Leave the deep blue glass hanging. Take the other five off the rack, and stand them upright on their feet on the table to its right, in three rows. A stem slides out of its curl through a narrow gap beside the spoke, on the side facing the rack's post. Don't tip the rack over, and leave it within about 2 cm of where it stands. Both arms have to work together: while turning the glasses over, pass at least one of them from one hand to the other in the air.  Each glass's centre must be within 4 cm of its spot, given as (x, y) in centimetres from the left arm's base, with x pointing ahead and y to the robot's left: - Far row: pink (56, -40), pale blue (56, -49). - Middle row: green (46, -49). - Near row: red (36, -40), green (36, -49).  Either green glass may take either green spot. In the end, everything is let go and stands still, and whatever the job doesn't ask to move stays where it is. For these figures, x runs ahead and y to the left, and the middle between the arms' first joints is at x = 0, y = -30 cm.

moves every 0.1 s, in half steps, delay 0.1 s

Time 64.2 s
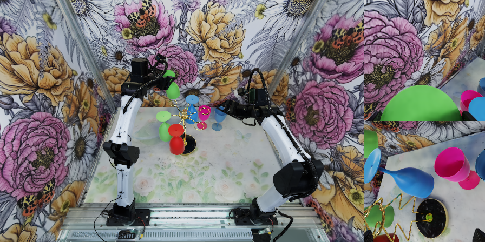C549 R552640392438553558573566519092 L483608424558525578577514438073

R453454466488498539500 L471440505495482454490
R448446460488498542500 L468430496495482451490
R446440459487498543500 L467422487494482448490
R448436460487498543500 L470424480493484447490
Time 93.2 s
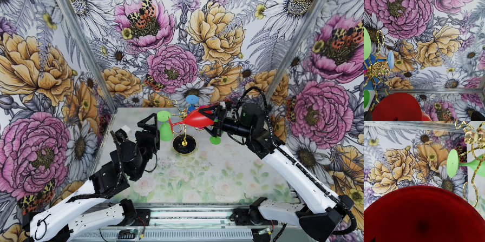C549 R520614355413515546517599500080 L476608344525502597510400500092

R568550441515492451490 L490506513499506534500
R565542441519490449490 L502508517496514545500
R556544452522492449490 L513508515496522552500
R554552466520494447490 L516510515496526555500
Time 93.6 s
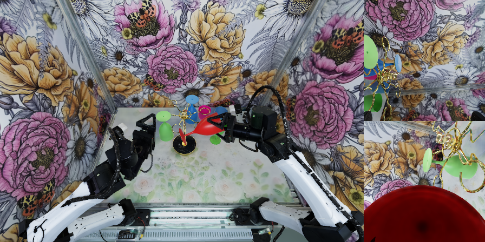C549 R530619349417529547538592509080 L472608345526506596523403500092

R546570480518496446490 L524522518495528559500
R541578489520496445490 L525528519494530561500
R534586505517498445490 L524524518495530559500
R528598519513500447490 L521518516496530555500
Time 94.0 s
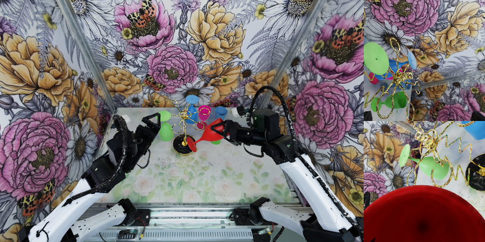C549 R535626347425543550559578521080 L474612349532517593549413499092

R521590519506500456490 L516512509497526543500
R517598523503500457490 L513512510498524542500
R517600528506500456490 L508506509500524540500
R516588522504500462490 L507500510502520534500
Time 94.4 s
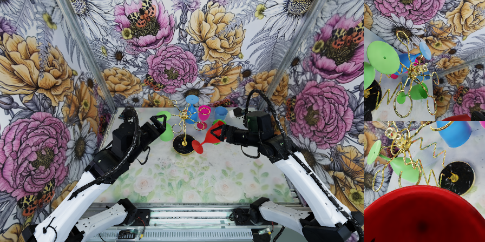C549 R538636351436555554574562525080 L476616352537529589567426496092

R514588528506502462490 L506504512501520536500
R512584534508502460490 L505506514501522538500
R510578530507500465490 L502502514502518534500
R511582536506500462490 L501504516502520537500
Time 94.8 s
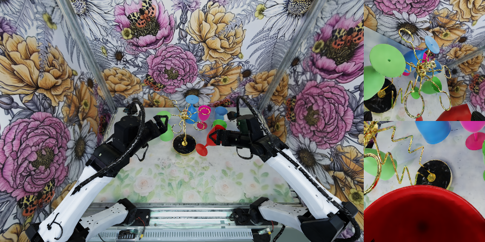C549 R540649356448564556585546527080 L477618354538536585578439491092

R510584540509500459490 L499508517500522540500
R506570532508500466490 L498504516500520533500
R503574535509498462490 L495508519499522537500
R504574541512498458490 L495512519498526542500
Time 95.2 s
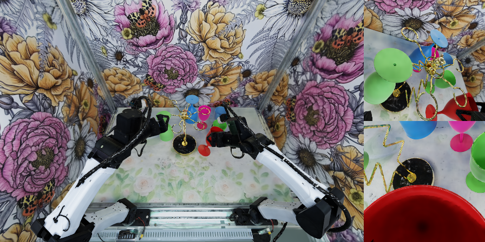C549 R540659362459571558591529529080 L476620357538544581587453485092

R501558531510498467490 L496506515500522533500
R495564529507498470490 L494510518501522536500
R491562528506498472490 L491512518499524537500
R490552523504498478490 L491504518500520530500
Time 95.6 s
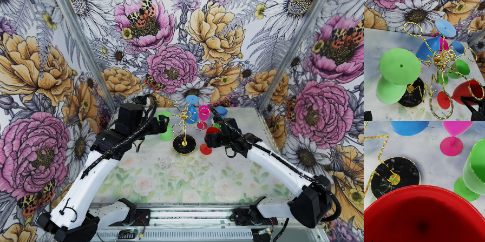C549 R538667368469573561594512533080 L475623360537552577592468477092

R496560509497498480490 L491506518500520530500
R501556496494498485490 L492508514500520530500
R500556490493498487490 L491506516501518528500
R501556488491500488490 L493504515500516523500
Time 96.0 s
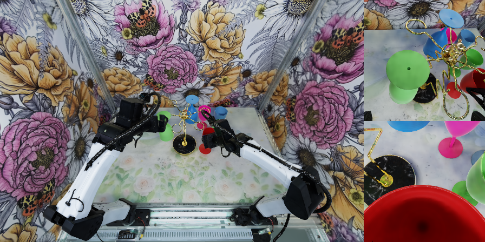C549 R536673371474575561593504535080 L474625363535558573593482469092

R504544488492502491490 L492506514501516526500
R507532488492502494490 L492504517501516526500
R508524489494502495490 L492504517501516528500
R507524488494502495490 L491506516502514524500
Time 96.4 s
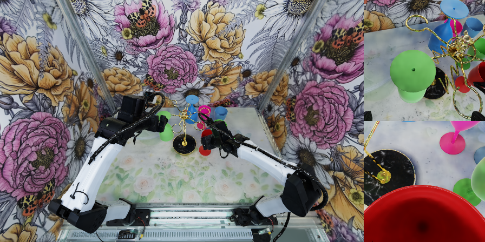C549 R536677371475576560593502536080 L473626365533563570592493462092

R508524489494502495490 L492504517500510520500
R508524489494502495490 L491502518501506516500
R507522488494502495490 L493498522502504511500
R504518491 L492498517501502508500
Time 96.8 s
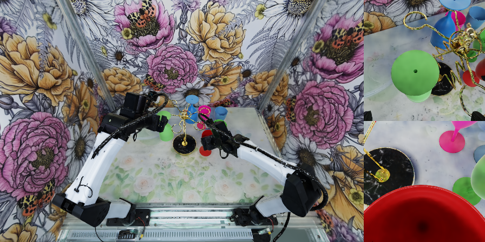C549 R536678370476577560593501536080 L473628367532566568590501457092

R503512492 L493496512
R504508495 L494492508
R502504497 L494492508
R502502497 L494492508
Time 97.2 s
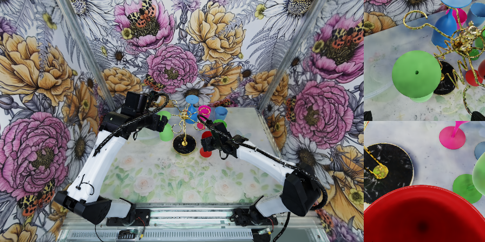C549 R536679369477577559593500536080 L473628368531567567589503455092

L494492508
L494494508
L496498505
hold
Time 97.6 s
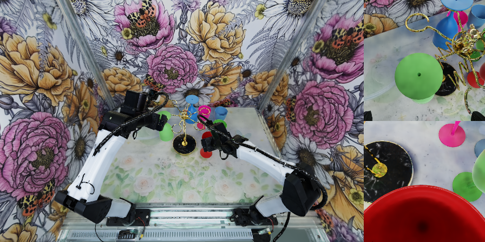C549 R537680369478578558594500535080 L472627369531566568590504456092

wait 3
R498494503503500502490 L510498523508500496500
R496492505506500505490 L518498546515502494500
R496496505506500505490 L522520560512500494500
R498502503506500505490 L522548567504500498500
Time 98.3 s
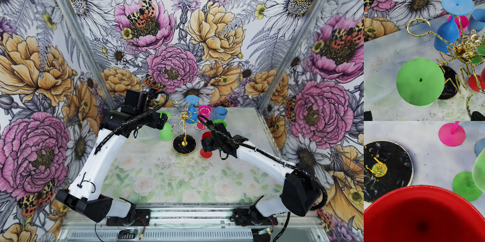C549 R537680369478578558594500535080 L473627371531564570590505456092

R498506503506500505490 L525556557
R496506505505500504490 L525550547498502499500
R496506505505500504490 L522536534
R495508506 L519526527502502497500
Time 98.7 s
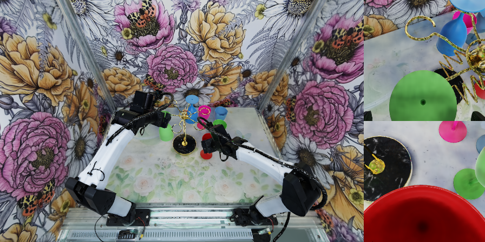C549 R537683368478578558594500535080 L476636379530566568590504456092

R498512503 L517526521501502498500
R498512503 L515528517498502499500
R496508505503500502490 L513522513
R496504505 L510518507
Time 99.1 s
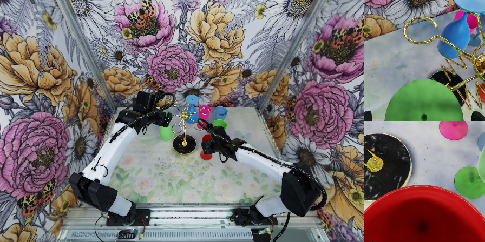C549 R537685368478578558594500535080 L477639382530567568590504456092

R496502505 L509512504
R496502505 L510510503
R496500505 L510510503
R496500505 L509510502
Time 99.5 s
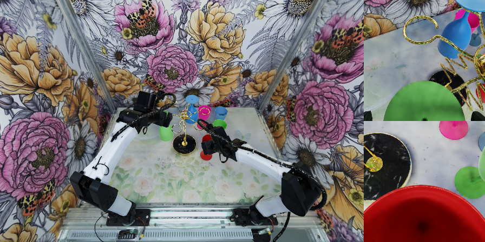C549 R537685368478578558594500535080 L477640383530567568590504456092

R496500505 L506508502
R498500503 L504504501
R498500503500498500514 L504500501501500498460
R499500502500500500514 L506500499501500498460
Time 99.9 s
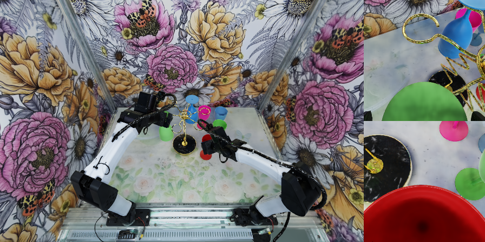C549 R537685368477578559594501535080 L477641383530567568590504456083

R499500502500500500513 L504500498500500500460
L502500497500500500460
L500500497498500499460
hold
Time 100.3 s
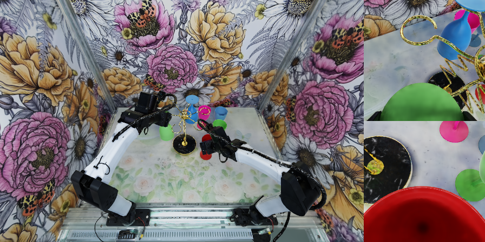C549 R537685369477577559594501535092 L478641383530566568590504456073

R510494487497500498500 L496490495496498502490
R517488475494502495500 L495482494494496505490
R522478464492502494500 L506472502496496505490
R527464455492502494500 L520462513503498502490
R528444451495502496500 L523470515
R529432449 L521482516
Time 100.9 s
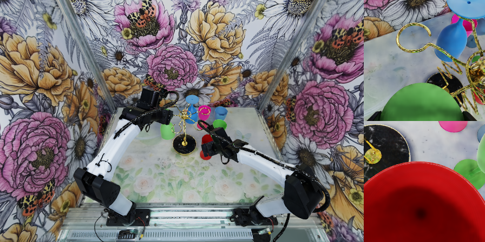C549 R539685364480580556594500535092 L481637384530567568589505455073

R522446461 L510488510
R513448473502502501500 L504488508
R505452481503500502500 L501486508
R501448486506500505500 L501484508
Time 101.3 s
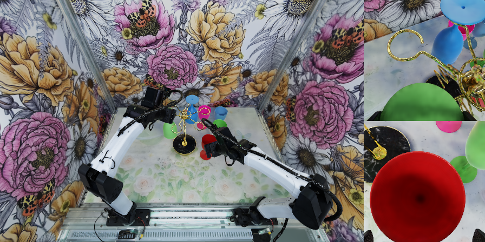C549 R541677359479580556594500535092 L484638385530568567589505455073

R500444490508498506500 L502484507
R503456492506500505500 L507486508
R503468492 L511484508503500500490
R503478492 L514484511
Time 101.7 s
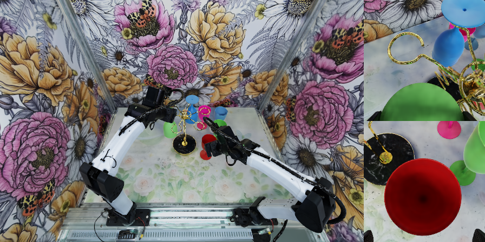C549 R540673359477578558593501536092 L484638386529568568590505456073

R505480494 L516484512503502500490
R504478495 L511484508
R505478496 L503486510
R504480498 L496488512
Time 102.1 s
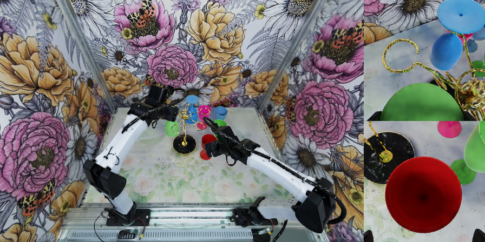C549 R541672358477579558593501536092 L486637388529567568589506455073

R501486498 L493490515501498498490
R501496498 L496490512
L493488510
L492484507
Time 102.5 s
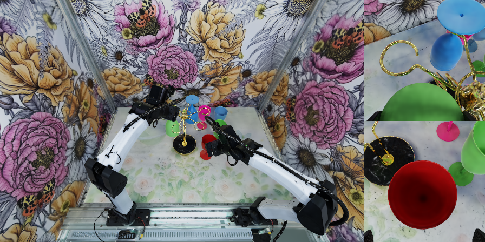C549 R541670358477577559594501535092 L487638389529568567589505455073

L494482505
L494484505
L494484505
L495488504
L496494502
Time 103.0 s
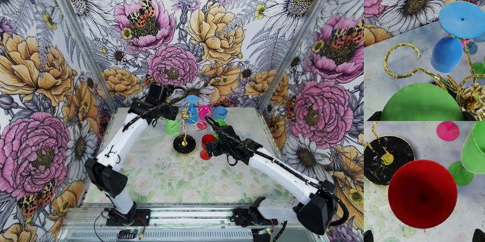C549 R541670358477578559594501535092 L486636390530567568590505456073

hold
hold
hold
hold
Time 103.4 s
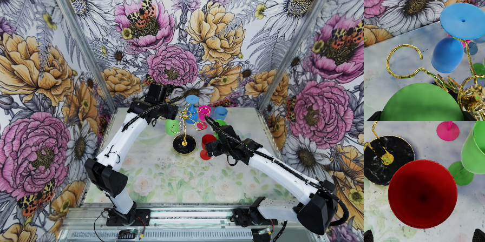C549 R541670358477578559594501535092 L486636390530567568590505456073

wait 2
R497498498497502508500 L502498507500502500490
R494496495492502517500 L503498512500506500490
R486488492489502524500 L493500515
R480478487487500530500 L486504512
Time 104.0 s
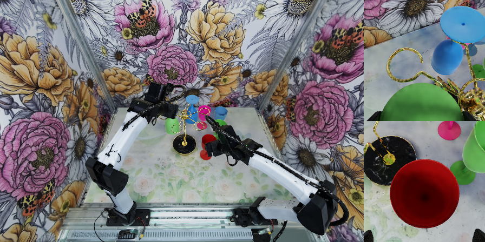C549 R540670357475578558594504535092 L486636391530567568589504456073

R480466487488502536500 L475500506500506503490
R480454487488504542500 L473494502503506502490
R478444489489504544500 L468490496504508501490
R478438489490504546500 L463488489504510501490
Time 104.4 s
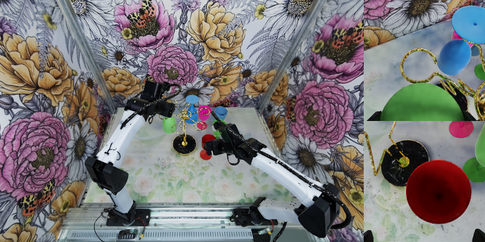C549 R538666356464576555592521532092 L481636393531567568589505455073

R477436490490502546500 L459488481501512496490
R476436489490502546500 L456490472499512492490
R476436492490502546500 L450482454496508479490
R476434492490502546500 L445476440492506471490
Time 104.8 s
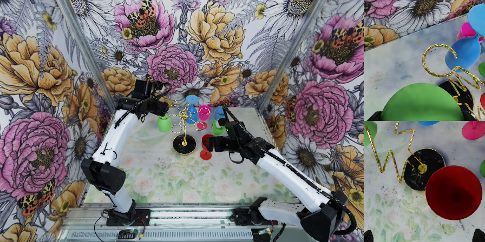C549 R536658354452570553587540527092 L473636394533567567589502454073

R481446495493500535500 L463476446493506472490
R481446498495500534500 L468470440495502471490
R482446501496498532500 L471474433493500470490
R483442502497500533500 L461474425491496466490
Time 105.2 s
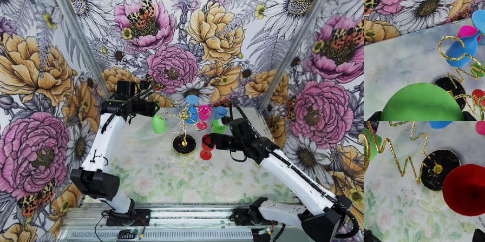C549 R534653353443565551581554523092 L463632388540563566589490456073

R482434501498500536500 L455468420492490461490
R480430500498500539500 L461466415492490458490
R482434501501498536500 L478474423492494461490
R482430501499498537500 L484474422492492458490
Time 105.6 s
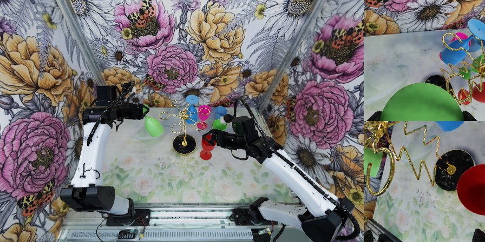C549 R532647353435558550573566518092 L452626379544558569590474465073

R482424501500500540500 L485476421490490454490
R485432503502498534500 L491486436491494463490
R485426503501500536500 L496478436492492458490
R482422504500500540500 L498476433492492454490
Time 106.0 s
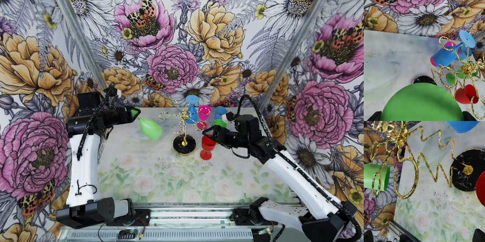C549 R530641353429550549563576514092 L446621369547551572587458473073

R481414505499500544500 L494472432492486448490
R481410505499500547500 L497462432494484445490
R478406503499500547500 L506458442495486444490
R474404498498498549500 L506458452495486444490
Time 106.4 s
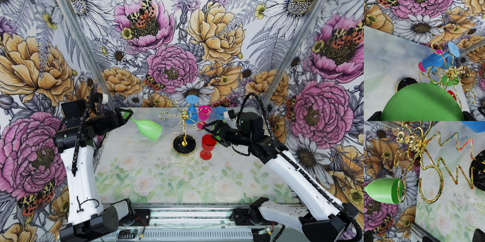C549 R528634353422539549549587509092 L442615360548541577578439484073

R474404498498498549500 L507456470497484445490
R474404498498498549500 L506452482497480445490
R473410502498500546500 L516452495500482447490
R472416507496500545500 L524452505502484448490
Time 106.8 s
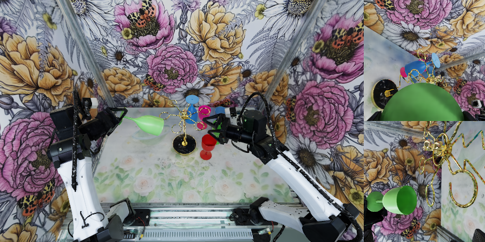C549 R525624354417525551530595502092 L441608355547530583562422493073

R471422508497500543500 L546470512499492452490
R471428515496502542500 L562486517498500453490
R468438516498502536500 L571494529499496452490
R468448519498502529500 L565494537500490450490
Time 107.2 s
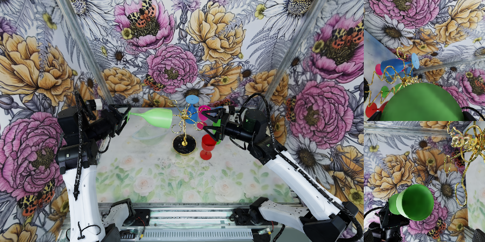C549 R521616355414511551511599497092 L450605356553521582542409496073

R478458516503502520500 L540484533505486461490
R482460511506500515500 L526480532506480462490
R482460504509498512500 L518480529509478464490
R480460503511496508500 L526486525509482464490
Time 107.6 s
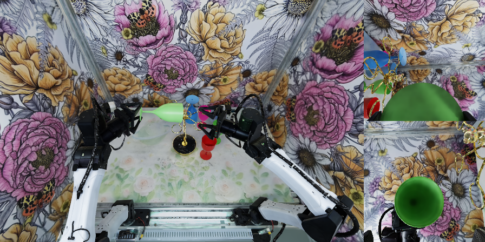C549 R517613356414506551503600493092 L460607360554514583524403501073

R483464502510496507500 L518486519509486472490
R489472504511498506500 L510484513510488477490
R492476504509500504500 L508484506509492484490
R495478504509500504500 L510492500508496489490
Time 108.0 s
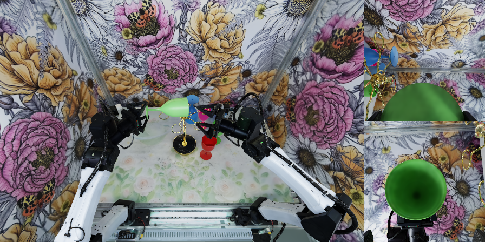C549 R515611356413504550501600494092 L465608363552509585512401503073

R496480505509500504500 L512496497507498490490
R498480506510500503500 L512498497506498492490
R496480505510500503500 L514498495506500492490
R496484505509500502500 L512496494508500493490
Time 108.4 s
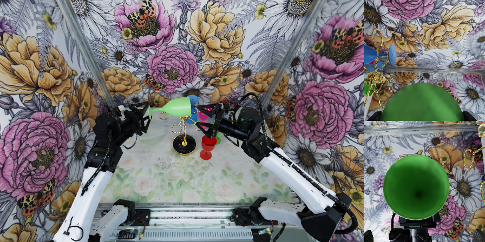C549 R515610356413503550500600495092 L467609363553508585509400504073

R498488503507500500500 L506496495506498495490
R499492502 L504492495508498496490
L499490494508498496490
L499490494510498497490
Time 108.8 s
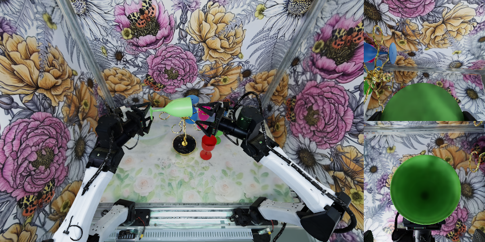C549 R515609356413501550499600498092 L468610363553508585507400504073

L499490494510498497490
L499490494507498498490
L501490496507500498490
L502492497
